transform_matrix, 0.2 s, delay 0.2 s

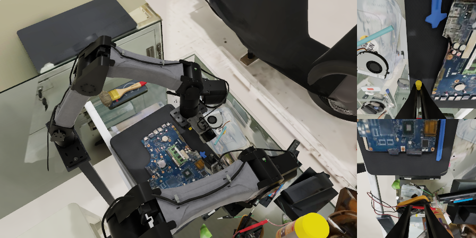R 305 -250 133, -2 10 -99, 100 8 -1, 28. L 363 32 59, 0 1 -100, -100 -9 0, 7. Camera 78 -343 872, 29 43 -85, 84 -55 0
right matrix: -0.080 0.997 -0.016 0.305 0.992 0.081 0.101 -0.250 0.102 -0.008 -0.995 0.133; gripper: 0.028
left matrix: 0.087 -0.996 0.001 0.363 -0.996 -0.087 0.008 0.032 -0.008 -0.002 -1.000 0.059; gripper: 0.007

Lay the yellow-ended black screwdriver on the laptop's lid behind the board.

right matrix: -0.081 0.997 -0.017 0.305 0.992 0.082 0.100 -0.250 0.101 -0.008 -0.995 0.133; gripper: 0.027
left matrix: 0.078 -0.997 -0.013 0.365 -0.997 -0.078 0.008 0.028 -0.009 0.013 -1.000 0.039; gripper: 0.000
